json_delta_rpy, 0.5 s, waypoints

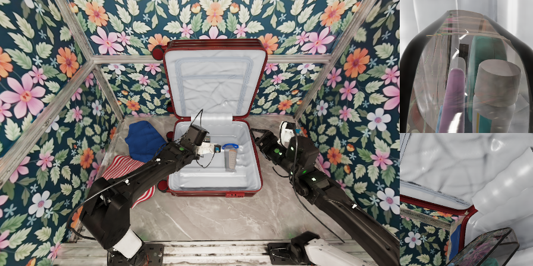R 351 -154 298, 87 44 -22, 6 -53 -85, 70. L 404 82 178, 72 -11 -68, -68 6 -73, 33. Camera -47 62 805, 63 0 -77, -1 -100 0

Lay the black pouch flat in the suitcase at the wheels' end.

{"right": {"position": {"x": 6.5, "y": -18.9, "z": 22.8}, "rotation": {"roll": -7.4, "pitch": -7.0, "yaw": 0.5}}, "left": {"position": {"x": 3.7, "y": 12.8, "z": -35.4}, "rotation": {"roll": 2.6, "pitch": 3.7, "yaw": 5.8}, "grip": 0.15}}
